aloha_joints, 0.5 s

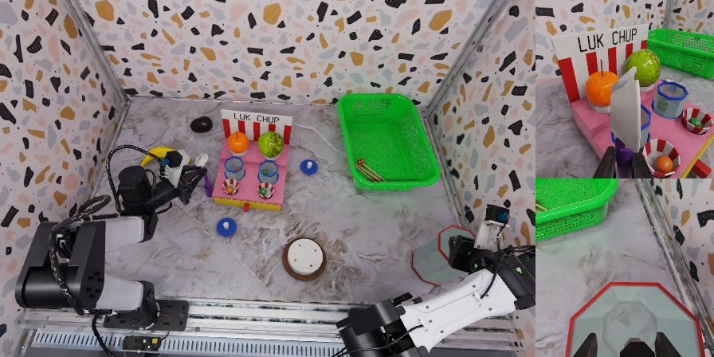R joints -67 45 43 -58 -34 -43, 159 -441 171, 68 -17 -71, -25 -97 -1, 42. L joints 2 84 21 49 47 10, 345 199 145, 70 -70 -16, -70 -71 2, 12. Camera -102 14 843, 53 0 -85, 4 -100 2
[0.043, 1.466, 0.362, 0.851, 0.819, 0.181, 0.12, -1.169, 0.783, 0.743, -1.004, -0.595, -0.749, 0.45]

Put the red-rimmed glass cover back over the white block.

[0.053, 1.493, 0.352, 0.905, 0.833, 0.184, 0.05, -1.161, 0.769, 0.729, -0.983, -0.565, -0.725, 0.46]
